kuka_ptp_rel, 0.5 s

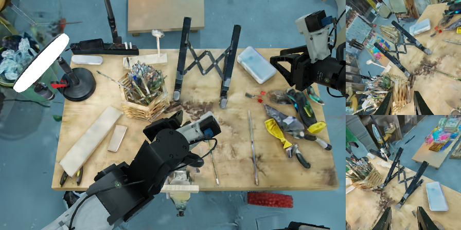R joints -14 85 74 -34 -44 -21, 404 -250 255, 67 55 -50, 53 -82 -19, 36. L joints -54 76 54 -10 -21 27, 286 -18 217, 76 -42 -49, -65 -52 -56, 30. Camera 65 22 816, 37 -3 -93, -8 -100 0

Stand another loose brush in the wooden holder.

R: GRIP(36.1)
L: PTP_REL {A1 -5.44, A2 14.36, A3 14.74, A4 -17.60, A5 2.09, A6 19.16}
L: GRIP(30.2)
